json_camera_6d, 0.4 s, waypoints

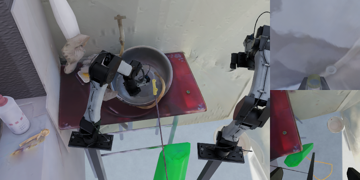R 479 -104 1081, 3 20 98, 99 10 -5, 92. L -4 25 1432, 17 52 84, 49 69 -53, 19. Camera 1087, 0 -63 -78
{"right": {"position": [0.479, -0.104, 1.081], "rotation": [0.108, -0.974, 0.197, 0.994, 0.099, -0.052], "gripper": 0.092}, "left": {"position": [-0.004, 0.025, 1.432], "rotation": [0.855, -0.499, 0.140, 0.491, 0.694, -0.526], "gripper": 0.019}}

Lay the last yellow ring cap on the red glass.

{"right": {"position": [0.479, -0.104, 1.081], "rotation": [0.108, -0.975, 0.196, 0.994, 0.099, -0.052], "gripper": 0.092}, "left": {"position": [0.009, -0.007, 1.406], "rotation": [0.847, -0.510, 0.146, 0.503, 0.685, -0.527], "gripper": 0.005}}
